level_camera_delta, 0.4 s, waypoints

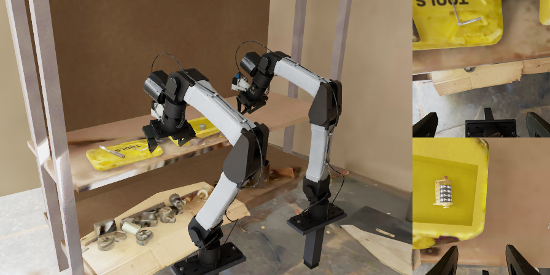R 150 427 1327, -31 88 37, 76 0 65, 52. L -118 420 982, -23 88 42, 87 -1 50, 92. Camera 932, 0 37 93, 100 0 0

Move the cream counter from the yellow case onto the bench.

R425487506508500506498
